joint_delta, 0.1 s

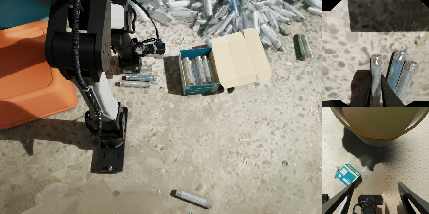R joints -12 78 97 -84 -6 -12, 277 -273 307, 44 0 -90, 1 -100 0, 94. L joints 87 93 46 -41 13 78, 52 480 17, 22 2 -97, 14 -99 1, 20. Camera 145 1 750, -1 42 -91, 100 3 0

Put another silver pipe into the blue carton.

L496494507488495496488
